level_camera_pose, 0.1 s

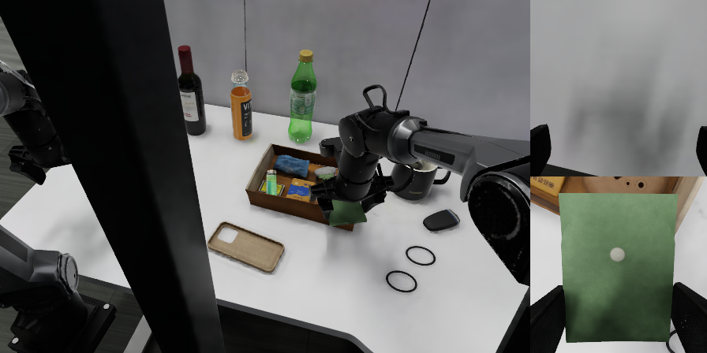R 149 547 471, 2 98 18, 99 -4 11, 67. L -378 522 524, -3 99 16, 100 4 -6, 99. Camera 653, 0 70 71, 100 0 0
R537637368502598518599496511067 L405631381497599516600504494099

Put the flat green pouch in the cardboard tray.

R536638377509598518599493489057
